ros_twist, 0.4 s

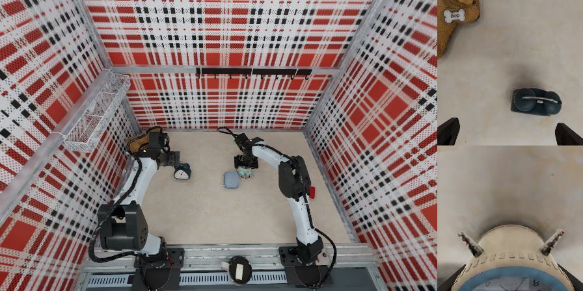R 437 -96 28, 16 0 -99, -1 -100 0, 81. L 388 302 178, 57 0 -82, 0 -100 0, 91. Camera -123 76 888, 64 -2 -77, -2 -100 2

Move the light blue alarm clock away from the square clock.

right_twist: {linear: {x: -0.042, y: 0.020, z: 0.108}, angular: {x: 0.00, y: 0.01, z: 0.41}}
right_gripper: {position: 0.039}
left_twist: {linear: {x: 0.000, y: 0.000, z: 0.000}, angular: {x: 0.00, y: 0.00, z: 0.00}}
left_gripper: {position: 0.092}
